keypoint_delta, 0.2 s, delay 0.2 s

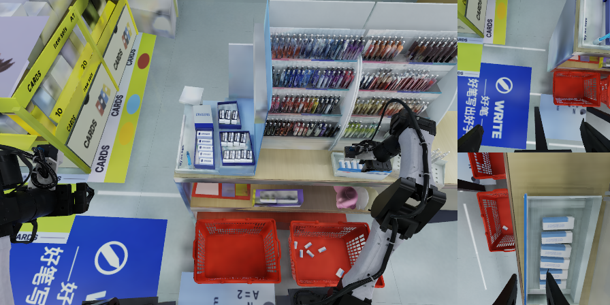R 479 793 396, -15 99 3, 9 -2 100, 26. L -375 564 207, -2 87 49, 100 -1 5, 92. Camera 871, 0 87 50, 100 0 0

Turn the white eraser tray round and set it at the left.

R504532496500498487502502496 L500500500
